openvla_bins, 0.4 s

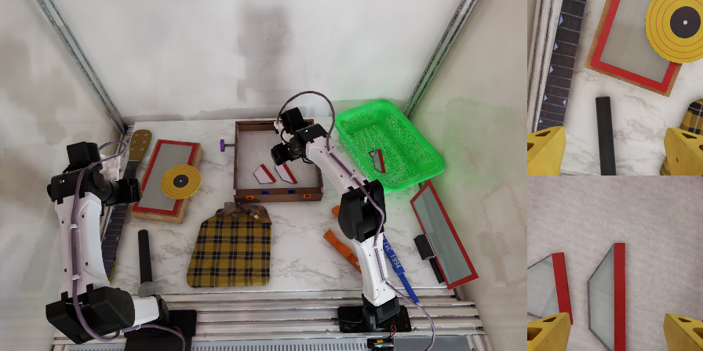R 80 -74 1055, -17 12 98, 90 -38 20, 61. L -385 53 837, -7 14 99, 98 -17 10, 60. Camera 986, -1 -52 -85

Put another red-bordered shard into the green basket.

126 128 127 128 127 128 167 128 128 128 128 128 128 165
